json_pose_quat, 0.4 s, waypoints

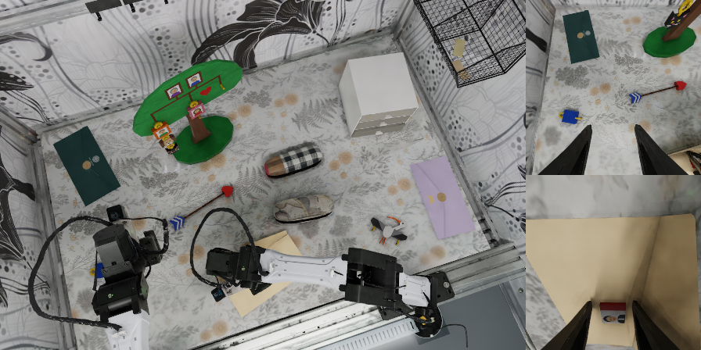R 179 69 17, -1 -2 -100, 97 25 -1, 53. L 322 306 168, 55 0 -84, 0 -100 0, 55. Camera 116 69 1112, 27 -9 -96, -31 -95 0
{"right": {"position": [0.179, 0.069, 0.017], "rotation": [0.004, 0.614, 0.789, -0.011], "gripper": 0.053}, "left": {"position": [0.322, 0.306, 0.168], "rotation": [0.001, -0.958, -0.001, -0.286], "gripper": 0.055}}

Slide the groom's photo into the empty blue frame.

{"right": {"position": [0.181, 0.069, 0.013], "rotation": [0.008, 0.613, 0.790, -0.010], "gripper": 0.013}, "left": {"position": [0.320, 0.332, 0.153], "rotation": [-0.002, -0.972, 0.007, -0.234], "gripper": 0.068}}
